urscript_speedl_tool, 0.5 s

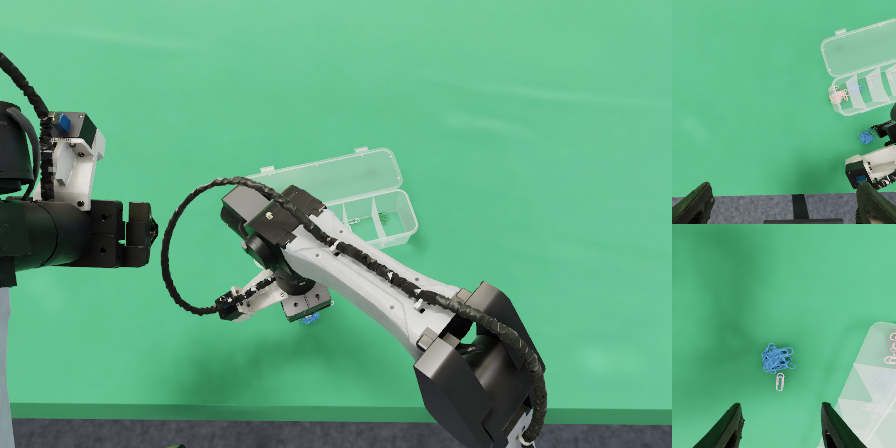R -53 700 216, 0 100 -3, -40 3 92, 53. L -254 479 226, 1 89 46, 100 0 -3, 93. Camera 779, 0 90 44, 100 0 0

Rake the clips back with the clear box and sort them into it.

speedl(in_tool([-0.001, -0.009, 0.044, 0.01, -0.01, -0.01]), a=5) # right
rq_move(106) # right
speedl(in_tool([0.000, 0.000, 0.000, 0.00, 0.00, 0.00]), a=5) # left
rq_move(0) # left
